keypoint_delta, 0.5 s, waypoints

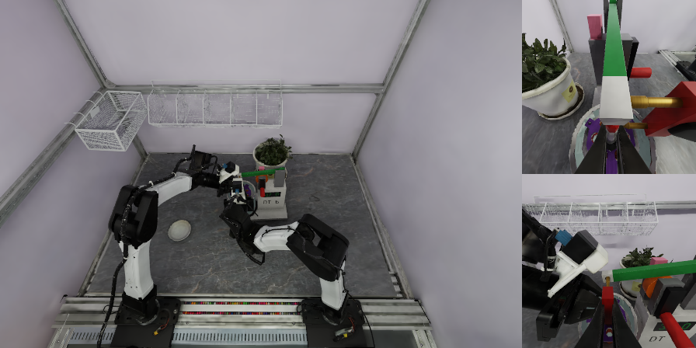R -77 673 504, -4 0 100, 100 1 4, 11. L -80 731 549, 92 38 4, 4 1 -100, 11. Camera 886, 0 77 64, 100 0 0

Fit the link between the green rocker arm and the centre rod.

R501498506509500500487500500 L499501501500500510501500489
